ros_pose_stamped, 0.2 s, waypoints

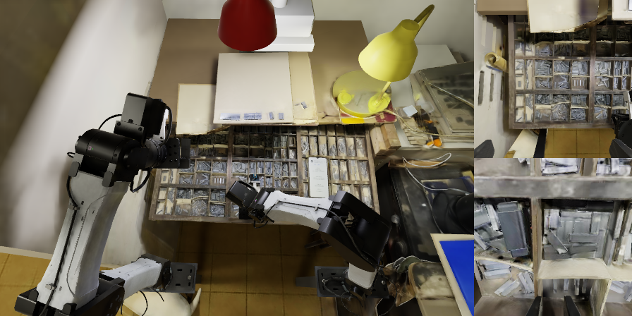R 222 11 -1, 22 6 -97, 1 -100 -6, 19. L 273 235 331, 48 -1 -88, 0 -100 1, 95. Camera -10 51 865, 45 2 -89, 2 -100 -1
right_pose: {position: {x: 0.2221, y: 0.0107, z: -0.0010}, orientation: {x: -0.993, y: -0.003, z: -0.113, w: 0.032}}
right_gripper: {position: 0.0187}
left_pose: {position: {x: 0.2730, y: 0.2351, z: 0.3308}, orientation: {x: 0.969, y: 0.000, z: 0.248, w: 0.006}}
left_gripper: {position: 0.0946}

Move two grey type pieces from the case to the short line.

right_pose: {position: {x: 0.2129, y: 0.0021, z: 0.0008}, orientation: {x: -0.994, y: -0.001, z: -0.109, w: 0.023}}
right_gripper: {position: 0.0174}
left_pose: {position: {x: 0.2729, y: 0.2351, z: 0.3308}, orientation: {x: 0.969, y: 0.000, z: 0.247, w: 0.006}}
